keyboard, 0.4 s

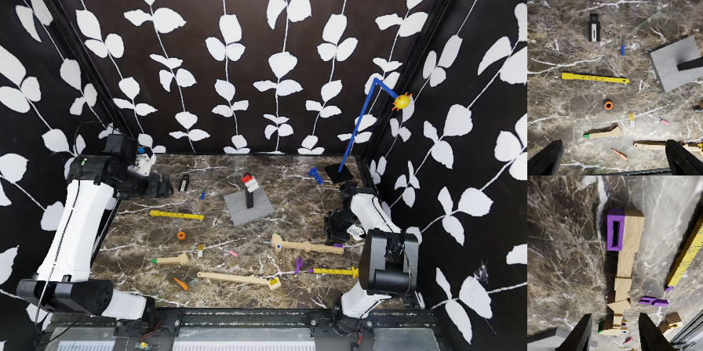R 242 812 379, -26 96 -6, -7 -8 -99, 43. L -324 600 425, 10 91 40, 99 -11 -1, 93. Camera 892, 1 77 64, 100 -1 0

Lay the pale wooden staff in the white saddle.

R> d1 f1 x1
